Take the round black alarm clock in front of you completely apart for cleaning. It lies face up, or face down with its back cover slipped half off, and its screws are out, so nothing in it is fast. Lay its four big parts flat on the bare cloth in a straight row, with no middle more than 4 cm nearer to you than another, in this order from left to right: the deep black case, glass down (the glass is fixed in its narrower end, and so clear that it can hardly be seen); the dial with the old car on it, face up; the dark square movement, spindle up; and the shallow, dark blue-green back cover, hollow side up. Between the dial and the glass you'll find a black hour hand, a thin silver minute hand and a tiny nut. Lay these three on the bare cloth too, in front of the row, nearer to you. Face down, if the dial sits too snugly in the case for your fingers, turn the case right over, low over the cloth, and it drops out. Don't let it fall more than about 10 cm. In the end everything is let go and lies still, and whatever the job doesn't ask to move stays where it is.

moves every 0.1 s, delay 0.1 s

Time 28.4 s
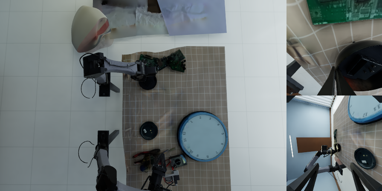C585 R531693188533533588499594466080 L498745306497600500594502467005

L502501501
hold
hold
L499500501499500499521
L499500501499500499521
L499499500499500500515
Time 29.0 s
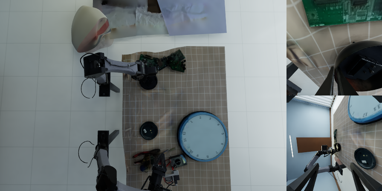C585 R531693188533533588499594466080 L500745306499600500594501467016

L499498499
L499498498
L499498498
L499498498
L499498498
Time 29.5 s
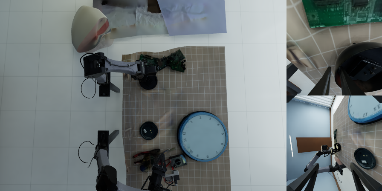C585 R531693188533533588499594466080 L500746307499600500594501467024

L499498499
L499498499
L499498499
L499498499
L499498499
L500498500
L501498500
L502498500
L502498500
